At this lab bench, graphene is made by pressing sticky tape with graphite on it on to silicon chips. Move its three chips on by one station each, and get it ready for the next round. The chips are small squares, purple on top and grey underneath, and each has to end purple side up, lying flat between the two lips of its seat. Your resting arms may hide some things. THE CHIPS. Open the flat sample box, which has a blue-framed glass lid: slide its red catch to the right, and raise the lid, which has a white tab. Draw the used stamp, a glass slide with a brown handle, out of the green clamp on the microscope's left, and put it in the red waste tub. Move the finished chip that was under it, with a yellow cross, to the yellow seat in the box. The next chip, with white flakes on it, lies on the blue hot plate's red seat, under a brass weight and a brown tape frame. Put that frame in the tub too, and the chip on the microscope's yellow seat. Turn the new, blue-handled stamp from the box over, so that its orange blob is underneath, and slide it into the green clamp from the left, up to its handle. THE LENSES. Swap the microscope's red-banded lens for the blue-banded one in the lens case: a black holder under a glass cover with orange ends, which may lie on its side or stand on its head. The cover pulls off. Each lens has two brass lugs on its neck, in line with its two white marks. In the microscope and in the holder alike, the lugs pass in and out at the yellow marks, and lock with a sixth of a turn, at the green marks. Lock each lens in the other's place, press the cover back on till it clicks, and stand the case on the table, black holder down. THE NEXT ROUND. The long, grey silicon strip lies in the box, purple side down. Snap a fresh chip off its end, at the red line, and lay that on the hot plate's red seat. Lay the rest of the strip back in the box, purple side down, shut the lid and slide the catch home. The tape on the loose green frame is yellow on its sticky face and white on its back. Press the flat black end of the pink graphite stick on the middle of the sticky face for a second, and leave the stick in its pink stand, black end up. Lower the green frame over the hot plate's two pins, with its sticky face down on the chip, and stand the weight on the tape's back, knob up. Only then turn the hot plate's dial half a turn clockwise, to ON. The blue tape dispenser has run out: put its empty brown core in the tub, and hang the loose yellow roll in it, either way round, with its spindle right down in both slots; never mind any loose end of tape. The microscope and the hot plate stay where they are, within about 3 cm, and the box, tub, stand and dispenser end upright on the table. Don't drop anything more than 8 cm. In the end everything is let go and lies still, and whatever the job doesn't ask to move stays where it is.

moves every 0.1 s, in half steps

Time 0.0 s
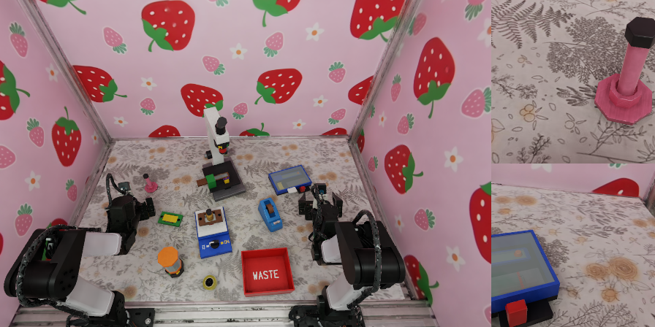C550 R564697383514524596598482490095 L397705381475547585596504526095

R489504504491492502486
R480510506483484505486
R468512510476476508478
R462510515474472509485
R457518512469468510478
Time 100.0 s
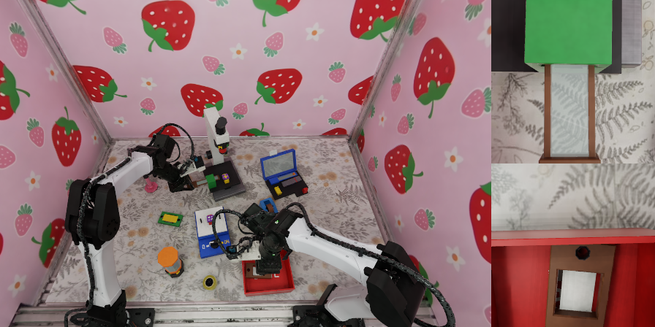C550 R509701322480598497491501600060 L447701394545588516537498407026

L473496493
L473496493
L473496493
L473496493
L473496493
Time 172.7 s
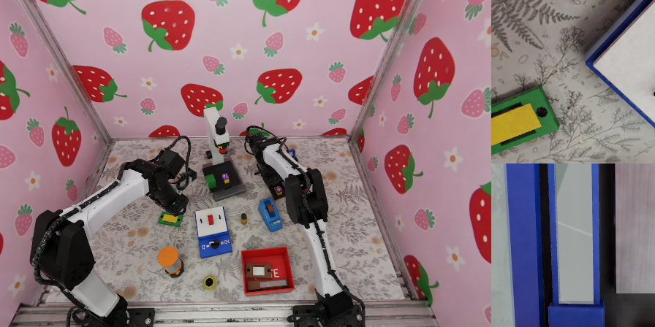C550 R525716410523595520538510408036 L443692364510598515582500443042

R498514508
R498510508
R498504508
R499504506
R499504506
R497504506
R497504506
R497504506
R497504506
R497504506
R497504506
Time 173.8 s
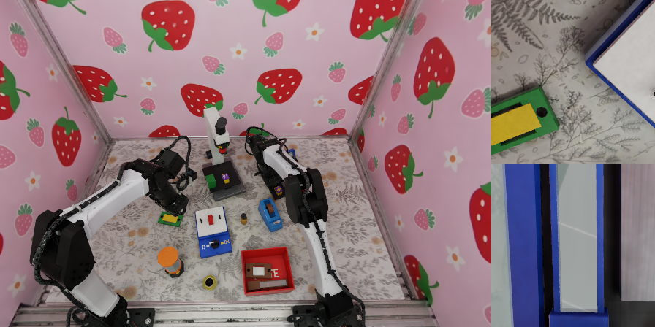C550 R525717410522595520539510408036 L443692364510598515582500443042

R497504504
R500504502
R500504502
R500504502
R500504502
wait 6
R500504502500500500493
R500504500500500500493
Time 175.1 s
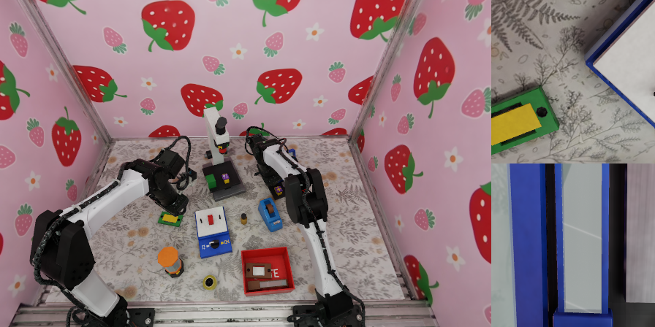C550 R525717411522595521539511409032 L443692364510598515582500443042

R500502500500500500486
R498502498500500500486
R500502498500500500486
R500502498498500500486
R498502498500500500493
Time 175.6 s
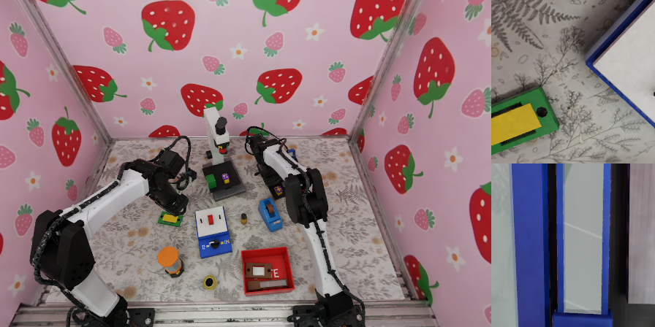C550 R525717411522595521539511409026 L443692364510598515582500443042

R498502498500500500493
R500502498498500500493
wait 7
R501486496 L507492497496494487500
R502470492 L515482497493488472500
R505448483 L523472494491484462500
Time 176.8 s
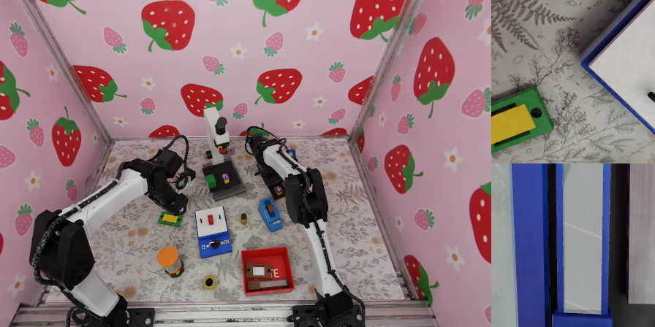C550 R525717411522595521539511409026 L443692364515598513584494446042

R509426475 L532464492491480453500
R503408462503498505490 L539458489491480449505
R497390451507494507490 L541454488490480447505
R480384447519488520490 L541458488490480447505
R462388452529482530490 L541462488488480447500
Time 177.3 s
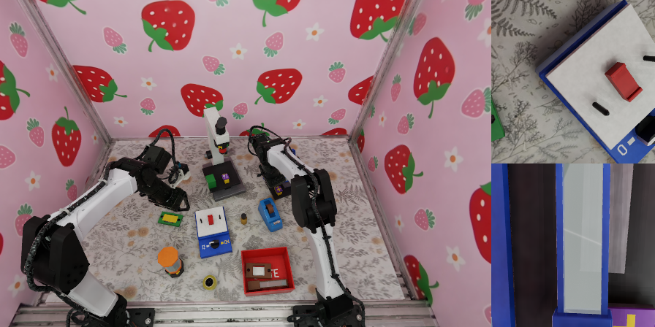C550 R527710402517596520540512409026 L448686363539591510585468459048

R448402453535480539490 L541462488488480447500
R435408465541476542490 L543456490488480445500
R424410471544474547490 L543454490490480445500
R419410474546474547490 L542452492490480445500
R419406474547474550490 L542450492492480444506
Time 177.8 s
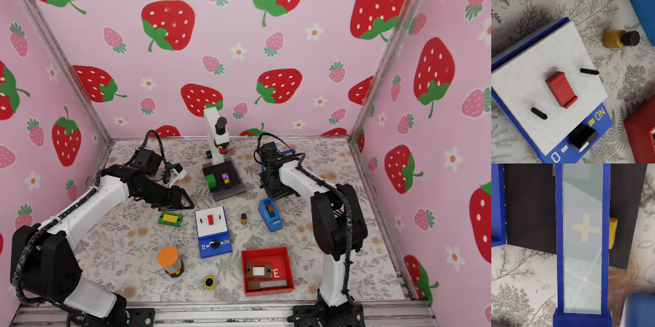C550 R520702390492593535544535417026 L453682360562578510577442476050

R420404472547474550490 L542448496492480444506
R420402472547474550490 L540446495492480444505
R420400472547474550490 L541444500492480444500
R422398471547474550490 L541444500492482444500
R422398469547476552490 L541442500494482444500
